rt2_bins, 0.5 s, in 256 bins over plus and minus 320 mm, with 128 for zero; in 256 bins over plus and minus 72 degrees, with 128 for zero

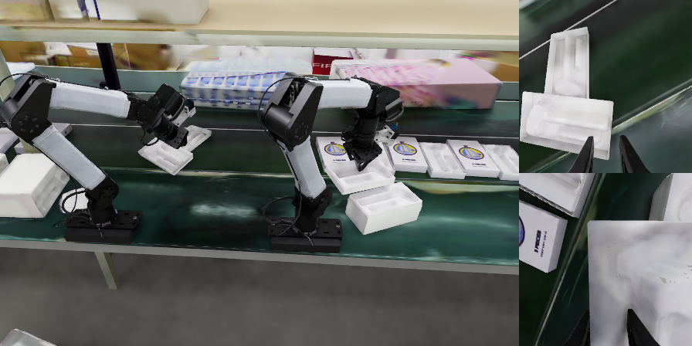R 156 -428 124, 24 -5 -97, -87 -44 -20, 34. L 258 111 120, 65 -15 -75, -45 -87 -21, 26. Camera -703 -198 710, 80 5 -59, 6 -100 0

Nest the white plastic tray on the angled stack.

0 118 117 124 122 134 122 175 128 131 128 132 130 127 184
